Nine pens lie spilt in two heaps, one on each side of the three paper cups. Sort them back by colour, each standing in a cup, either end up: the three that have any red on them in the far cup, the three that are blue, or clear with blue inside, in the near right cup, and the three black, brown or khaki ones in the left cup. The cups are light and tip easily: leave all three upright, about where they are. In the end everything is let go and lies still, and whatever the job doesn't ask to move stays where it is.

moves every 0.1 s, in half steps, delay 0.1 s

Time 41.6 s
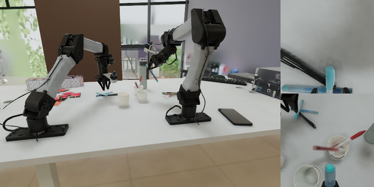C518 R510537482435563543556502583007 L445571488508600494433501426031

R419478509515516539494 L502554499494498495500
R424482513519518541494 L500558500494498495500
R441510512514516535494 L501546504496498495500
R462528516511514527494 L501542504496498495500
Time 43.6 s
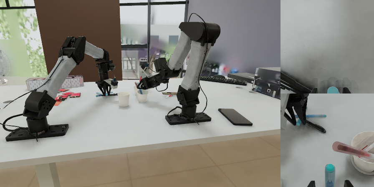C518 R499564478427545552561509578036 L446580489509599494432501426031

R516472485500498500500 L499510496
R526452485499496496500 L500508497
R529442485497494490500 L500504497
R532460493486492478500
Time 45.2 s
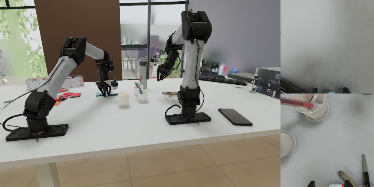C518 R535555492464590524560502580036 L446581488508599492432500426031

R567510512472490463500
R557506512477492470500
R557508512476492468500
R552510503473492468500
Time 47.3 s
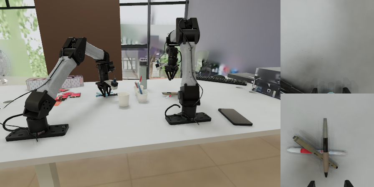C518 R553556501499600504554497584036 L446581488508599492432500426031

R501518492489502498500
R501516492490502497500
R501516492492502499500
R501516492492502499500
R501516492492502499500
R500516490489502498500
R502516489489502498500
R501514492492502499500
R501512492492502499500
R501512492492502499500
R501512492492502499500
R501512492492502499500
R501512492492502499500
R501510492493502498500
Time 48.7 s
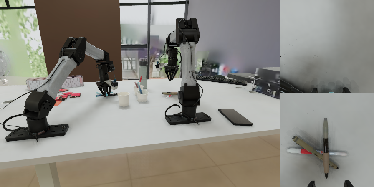C518 R553557501499600502555499584036 L446581488508599492432500426031

R500504493
R501500494
R499498496
R499498496
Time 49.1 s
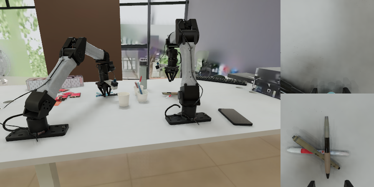C518 R553558500500600501555500583036 L446581488508599492432500426031

R498498497
R498498497
R498498497
hold
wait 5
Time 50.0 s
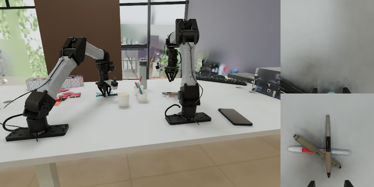C518 R553558500500600500555500583036 L446581488508599492432500426031

hold
hold
R485516507500498503500 L502494506503500498469
R468532511501496504500 L505488514506500498469
R457556520 L505488514506500498488
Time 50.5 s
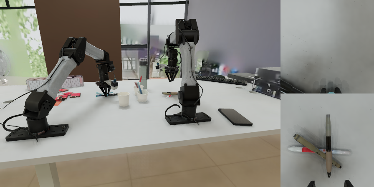C518 R553559500500600499555501583036 L446581488508599492432500426009

R449576526 L504490512504500499492
R460566520 L501498504502500499492
R469566521 L501472494499498496492
R473564523504500505500 L503446485498498494492
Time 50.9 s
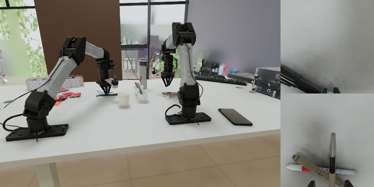C518 R547569502500600498554502584036 L446579490509599495432502426009

R475564519504500505500 L500420487496492488492
R478564514 L496398491498486484492
R482550506 L504386489499484476492
R486536508505500504500 L508384481498482471492
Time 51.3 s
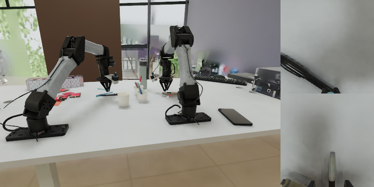C518 R545577504500600497554502584036 L449570489516599493435505424009

R488524507505500504500 L507402482497486477492
R486520505 L521404479499488473492
R487518502 L536406475498490471492
R489518498 L538414471498490471492
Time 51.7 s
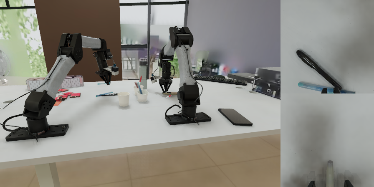C518 R545579505500600500555500584036 L451559487527596492440511421009

R496516498 L547404479503488468492
R506516498498502501500 L552396483505486464492
R507514500 L550406487507488467492
R504512499 L557410479503488465492
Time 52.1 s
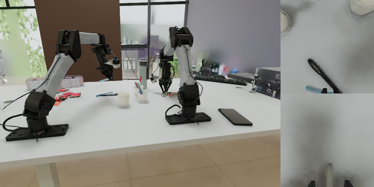C518 R545580505500600500555500584036 L457550485540591493447517417009

R502510499 L564414472499486463492
R502510499 L565416470499486458492
R502510499 L565420473499486458492
R502510499 L548434486503490468492
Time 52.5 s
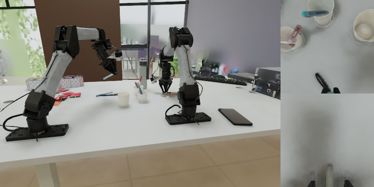C518 R545580505500600499555500584036 L465541480554584493455521413009

R502510499 L542440493505490471492
R502510499 L539444495507490472492
R502508499 L529452495506492478492
R502506499 L529448498509494478492
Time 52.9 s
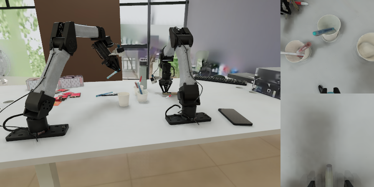C518 R545580505500600500555500584036 L470537478562578494462524411009

R499504498 L526448498510494480492
R499504498 L522454496508494481492
R497504500 L518456497509496483492
R497502500 L513460500510498487492
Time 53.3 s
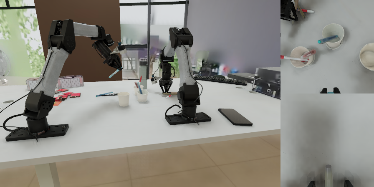C518 R545581505500600500555500583036 L473535478566575496466526410009

L510466503512498489492
L506476501510500493492
L504482499506500495492
L502486499505502496492
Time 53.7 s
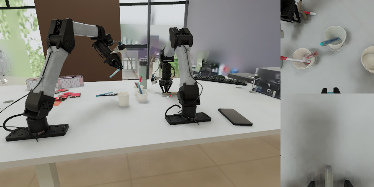C518 R545581505500600500555500583036 L474535478567574497467527410009

L499492498506502498492
L499496498504502499492
L497502500503502500492
hold
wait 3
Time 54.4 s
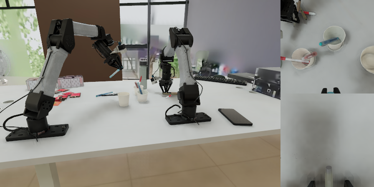C518 R545581505500600500555501583036 L473535478567575497466526410009

R498494501 L522480496508498491492
R500488503 L544460492513494480492
R500488503 L569448482514488469492
R500488503 L588430481518484461492
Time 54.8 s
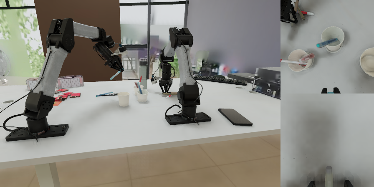C518 R545581505499600499555501583036 L477537475568573497468526409009

R500488503 L583426490518484461492
R500488503 L588430501517480459492
R499490506 L590436507516474458492
R499490506 L575444506512476463492
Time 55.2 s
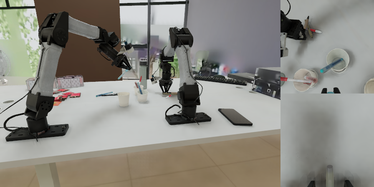C518 R545581505499600499555501583036 L489534470577563505478533408009

R501496504 L579434505514476459492
R500502503 L580424509518472454492
L564428512517474459492
L570424507516474455492
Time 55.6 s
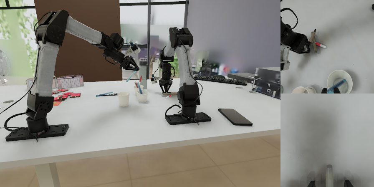C518 R545581505499600499555501583036 L501534466584553511491535407009

L573418507517470449492
L570440507513468448492
L572454508512468446492
L552464518512470450492
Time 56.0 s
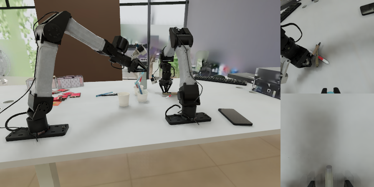C518 R545581505499600499555501583036 L511535462590540520505536407009

L535476529513472455492
L512506536511480464492
L497526540509486473492
L491536534510490480492
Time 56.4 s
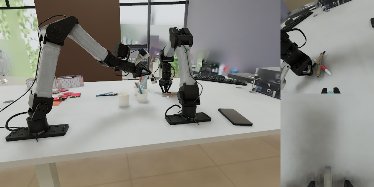C518 R545581506499600500555501583036 L515541463592528528517535408009

L490536530515492483492
L489528528516494485492
L491522527515494486492
L494508525515496486492
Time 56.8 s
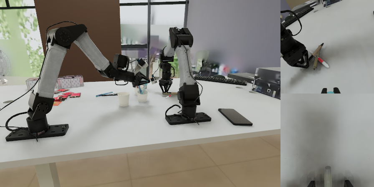C518 R545581506499600500555501583036 L513552464592527529519535408009

L494496522513496488492
L496484518513498488528
L497480515512498489528
R500504497 L497480515510496490521
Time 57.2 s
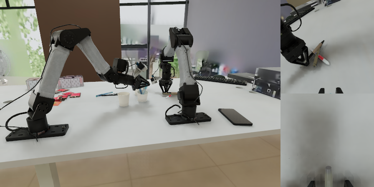C518 R545581505499600500555501583036 L513553465592525530519537409036

R499506496 L497486515508496491500
R500508497 L495488514507496492500
R500504500 L495490514507496492500
R500508500 L480476507506496495500
